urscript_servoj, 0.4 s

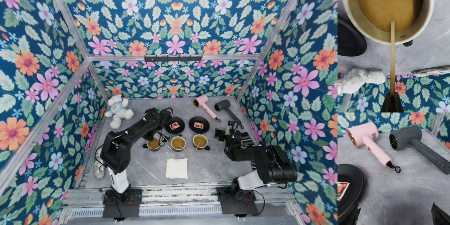R joints -1 85 18 45 6 6, 369 -323 80, 91 -10 -41, -12 -99 -3, 96. L joints -36 103 88 -82 -30 67, 298 199 151, 19 49 -85, -96 28 -5, 5. Camera -126 67 876, 64 -2 -77, -2 -100 0
servoj([-0.0102, 1.4870, 0.3103, 0.7856, 0.0986, 0.1023]) # right
rq_move(0) # right
servoj([-0.6274, 1.7945, 1.5279, -1.4377, -0.5300, 1.1768]) # left
rq_move(242) # left

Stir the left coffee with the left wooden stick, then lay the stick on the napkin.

servoj([-0.6826, 1.9141, 1.6724, -1.4848, -0.5126, 1.0987]) # left
rq_move(255) # left
